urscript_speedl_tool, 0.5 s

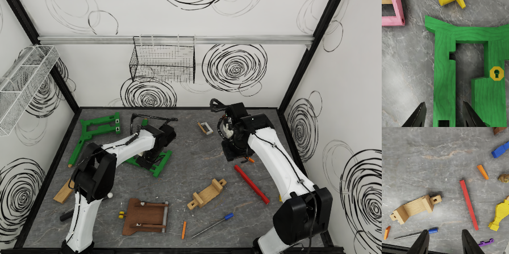R 164 687 437, -2 97 24, 97 -4 25, 40. L -196 842 501, -39 90 19, 40 -2 92, 47. Camera 897, 1 77 64, 100 -1 0

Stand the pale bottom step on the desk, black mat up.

speedl(in_tool([-0.057, -0.096, 0.156, 0.11, -0.37, -0.51]), a=5) # right
rq_move(146) # right
speedl(in_tool([0.000, 0.000, 0.000, 0.00, 0.00, 0.00]), a=5) # left
rq_move(125) # left
